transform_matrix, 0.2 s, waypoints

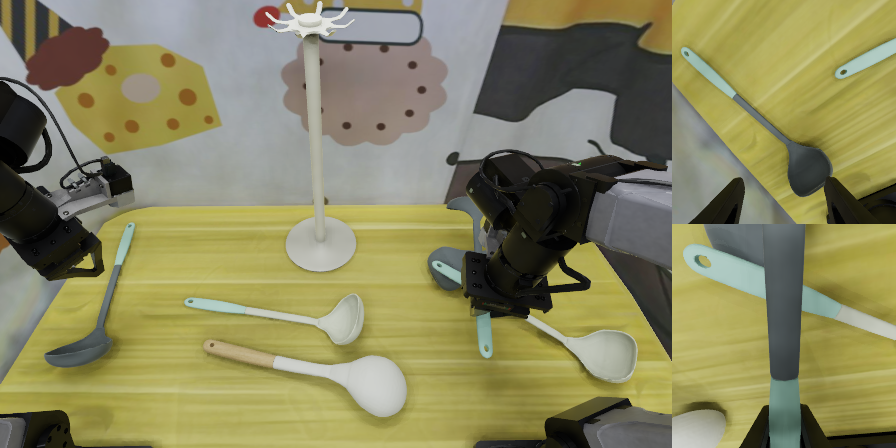R 188 -244 92, 5 3 -100, -21 -98 -4, 20. L 240 325 162, 19 0 -98, -63 -77 -12, 60. Camera -55 -26 552, 67 -1 -75, -1 -100 0
right matrix: 0.976 -0.213 0.055 0.188 -0.215 -0.976 0.027 -0.244 0.048 -0.038 -0.998 0.092; gripper: 0.020
left matrix: 0.753 -0.631 0.188 0.240 -0.642 -0.766 0.001 0.325 0.143 -0.121 -0.982 0.162; gripper: 0.060

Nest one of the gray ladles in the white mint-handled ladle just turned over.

right matrix: 0.987 -0.133 0.085 0.165 -0.147 -0.971 0.190 -0.213 0.057 -0.200 -0.978 0.113; gripper: 0.000
left matrix: 0.770 -0.610 0.189 0.235 -0.588 -0.792 -0.164 0.290 0.249 0.015 -0.968 0.158
